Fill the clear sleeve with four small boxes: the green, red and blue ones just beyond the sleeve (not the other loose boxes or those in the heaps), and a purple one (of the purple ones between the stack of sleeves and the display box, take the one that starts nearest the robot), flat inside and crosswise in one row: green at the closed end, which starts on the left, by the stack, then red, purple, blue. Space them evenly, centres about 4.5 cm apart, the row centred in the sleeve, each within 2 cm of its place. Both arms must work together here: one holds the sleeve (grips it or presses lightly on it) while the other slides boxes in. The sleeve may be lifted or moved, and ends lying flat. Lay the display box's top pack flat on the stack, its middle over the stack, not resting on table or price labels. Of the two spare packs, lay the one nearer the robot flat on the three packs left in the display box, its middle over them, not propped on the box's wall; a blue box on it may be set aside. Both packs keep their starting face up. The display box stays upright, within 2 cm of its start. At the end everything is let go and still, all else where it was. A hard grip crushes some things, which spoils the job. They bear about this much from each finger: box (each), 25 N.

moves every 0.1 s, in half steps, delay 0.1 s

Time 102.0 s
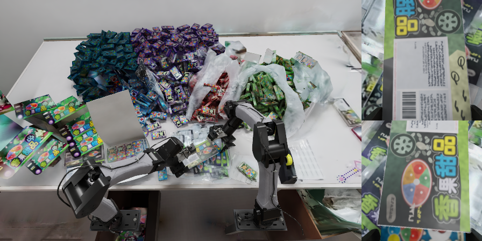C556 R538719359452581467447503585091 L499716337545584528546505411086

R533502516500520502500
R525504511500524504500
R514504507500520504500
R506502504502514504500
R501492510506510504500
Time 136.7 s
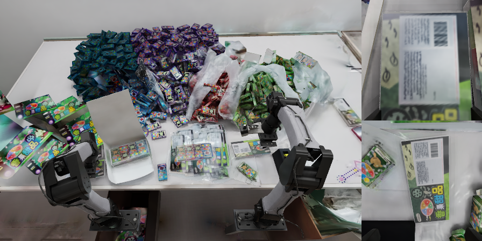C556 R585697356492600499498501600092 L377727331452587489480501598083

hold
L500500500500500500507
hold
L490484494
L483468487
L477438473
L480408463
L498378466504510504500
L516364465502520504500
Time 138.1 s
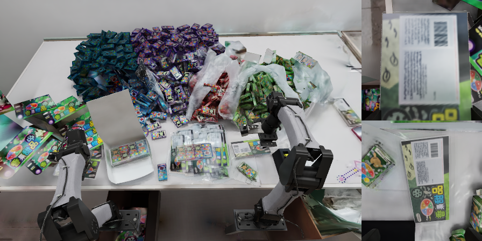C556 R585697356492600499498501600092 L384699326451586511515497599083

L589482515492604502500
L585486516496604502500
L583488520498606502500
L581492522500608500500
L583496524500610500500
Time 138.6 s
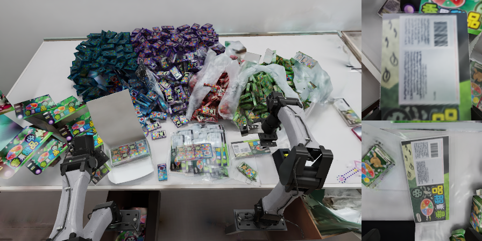C556 R585697356492600499498501600092 L400696328466587534571500570083

L583498524502610500500
L583496524506612500500
L585494524508614498500
L587492524510614497500
L585492526510614497500
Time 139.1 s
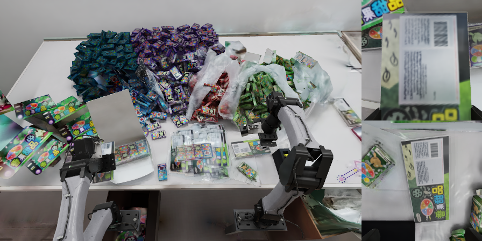C556 R585697356492600499498501600092 L414696330497589545600501505083

L583492526510614495500
L575492530510614495500
L566486535512614493500
L558482541516612493500
L552484541518612491500
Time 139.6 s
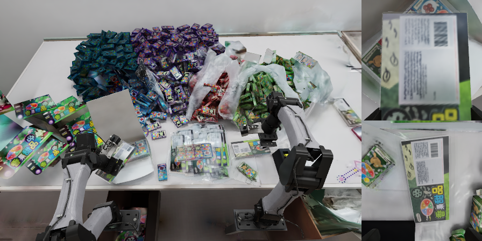C556 R585697356492600499498501600092 L425700333527591532582496442083

L550488539519610489500
L548494534517608487500
L538508534515584489500
L530520534513562489500
L520530535511536489500
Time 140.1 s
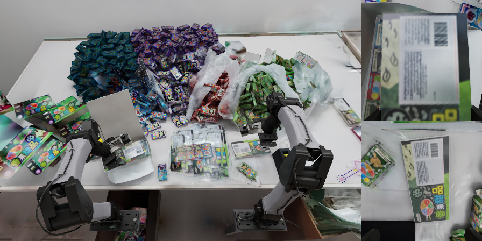C556 R585697356492600499498501600092 L428703339541590515541497409083

L512532543511520489500
L509530551515510489500
L507530552514506491500
L510526545512504491500
L512522537510502491500
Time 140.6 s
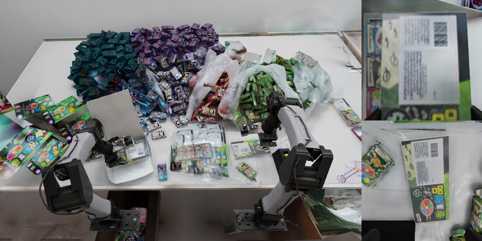C556 R585697356492600499498501600092 L428712344544589511531496405083

L512520531511502489500
L515520525509502488500
L515516517505502488500
L515508511505500488500
L516506507503500490500
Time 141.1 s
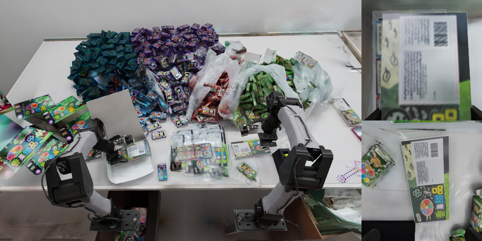C556 R585697356492600499498501600092 L427716348544589513529500404083

L514504505503500490500
L514504503501500490500
L516504503501500490500
L514504501500500492500
L510502501500500494500
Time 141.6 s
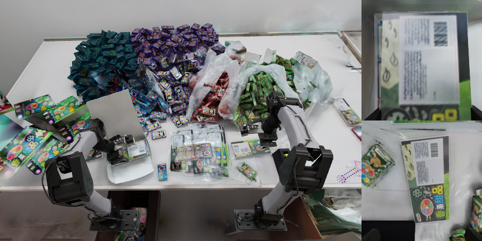C556 R585697356492600499498501600092 L428716349546587514529500404083

L508500500
L506498500
hold
hold
hold
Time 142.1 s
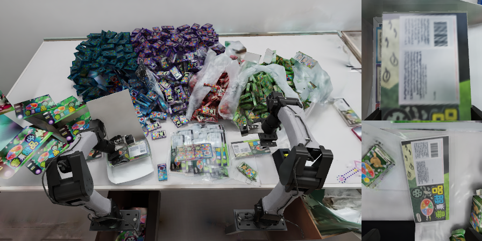C556 R585697356492600499498501600092 L429716349548587514529499404083

L500498500500498500514
L500500500500498500509
L498500500500498500506
hold
hold
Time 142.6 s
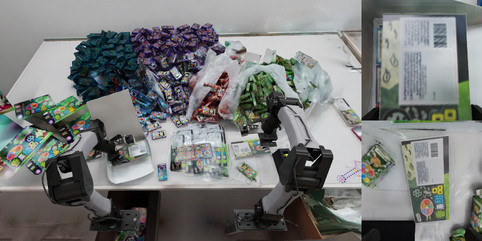C556 R585697356492600499498501600092 L429716349548586514529499404091

hold
L498482498506500502500
L498466498514500505500
L498446500524500507500
L498428502530500508500
L503424488517498511500
L507428472499496512500
L509426450481494513500
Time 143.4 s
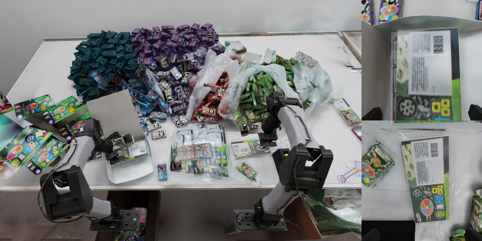C556 R585697356492600499498501600092 L430706348545585525530512405091

L507418440473490517500
L501416434471488519500
L500420428471488519500
L495448442475490517500
L492470456481492513500
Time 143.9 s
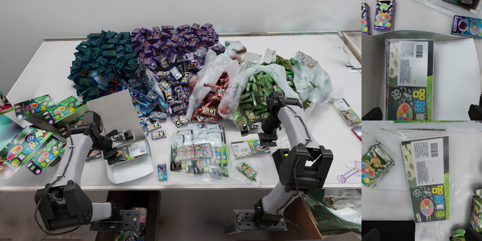C556 R585697356492600499498501600092 L433693342540590518533504406091

L490486469487496511500
L489488479494498510500
L489486487497500510500
L489484489499500510500
L492486494502500508500
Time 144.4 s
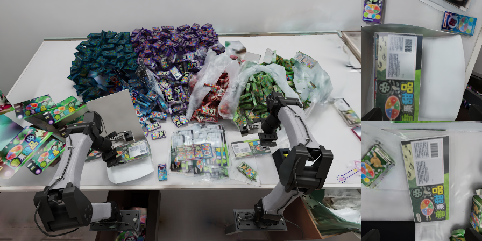C556 R585697356492600499498501600092 L432691338537592512535498407091

L494490496
L498494496
hold
hold
hold
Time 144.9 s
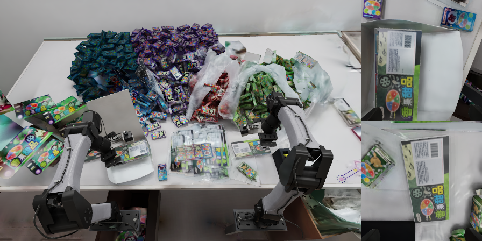C556 R585697356492600499498501600092 L431690337534593512535499406091

hold
hold
hold
hold
hold
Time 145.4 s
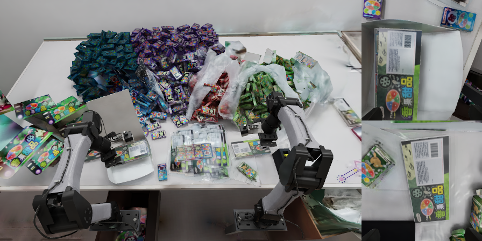C556 R585697356492600499498501600092 L431690337534593512535499406091

hold
hold
hold
hold
hold
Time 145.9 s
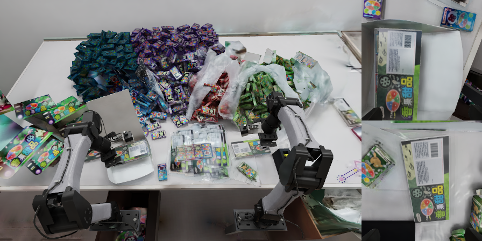C556 R585697356492600499498501600092 L431690337534593512535499406091

hold
hold
hold
hold
hold
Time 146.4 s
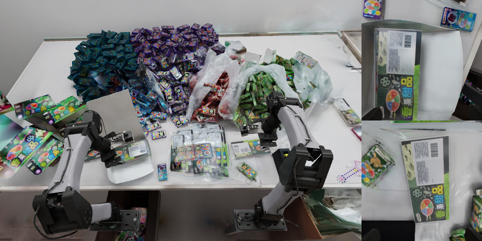C556 R585697356492600499498501600092 L431690337534593512535499406091

done
